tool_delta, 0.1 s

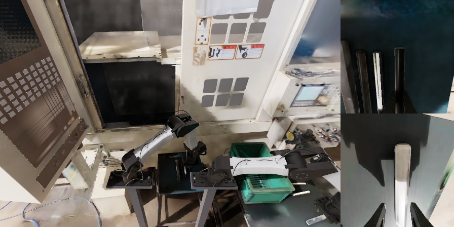R 712 857 303, 10 99 3, 26 1 -97, 36. L 132 987 662, 2 98 20, 100 -4 7, 11. Camera 890, 0 62 78, 100 0 0

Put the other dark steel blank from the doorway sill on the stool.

R501504506499501500501 L487490519504497501489
